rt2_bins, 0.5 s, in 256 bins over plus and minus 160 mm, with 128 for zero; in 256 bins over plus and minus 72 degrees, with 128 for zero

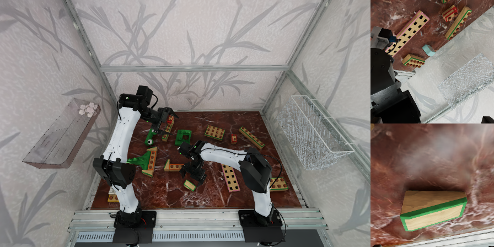R 168 29 67, -32 19 -93, -51 -86 0, 85. L 335 114 335, 8 -76 -65, 77 -37 52, 79. Camera -116 56 886, 64 0 -77, -1 -100 -1

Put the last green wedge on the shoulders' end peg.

0 130 135 114 131 126 127 22 128 128 128 128 128 128 37
